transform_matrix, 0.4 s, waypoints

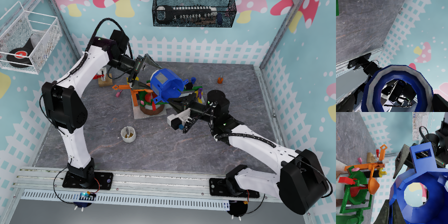R 250 -28 252, 43 89 -13, 22 4 98, 5. L 339 45 283, -12 -90 -41, 48 -42 77, 91. Camera -198 -32 845, 56 2 -83, 5 -100 1
right matrix: -0.874 0.216 0.435 0.250 0.452 0.036 0.891 -0.028 0.177 0.976 -0.129 0.252; gripper: 0.005
left matrix: 0.868 0.482 -0.119 0.339 0.108 -0.417 -0.903 0.045 -0.485 0.771 -0.413 0.283; gripper: 0.091

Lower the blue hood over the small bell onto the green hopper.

right matrix: -0.874 0.215 0.435 0.250 0.452 0.035 0.891 -0.028 0.176 0.976 -0.128 0.252; gripper: 0.000
left matrix: 0.881 0.462 -0.096 0.334 0.110 -0.399 -0.910 0.025 -0.459 0.792 -0.403 0.285; gripper: 0.092
